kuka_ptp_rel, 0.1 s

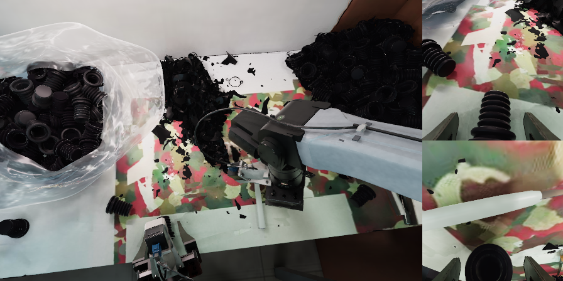R joints 39 115 76 -67 10 -32, 245 -148 21, -10 -31 -94, 95 -30 0, 64. L joints -81 105 38 -32 -60 -99, 177 117 19, 84 20 -50, 23 -97 0, 65. Camera 148 48 541, 39 -7 -92, -9 -100 4

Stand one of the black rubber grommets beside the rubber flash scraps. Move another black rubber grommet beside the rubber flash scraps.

R: PTP_REL {A1 0.05, A2 0.04, A3 0.08, A4 -0.10, A5 -0.04, A6 0.02}
R: GRIP(24.2)
L: PTP_REL {A1 -0.05, A2 0.00, A3 0.00, A4 0.00, A5 0.00, A6 0.00}
L: GRIP(24.2)
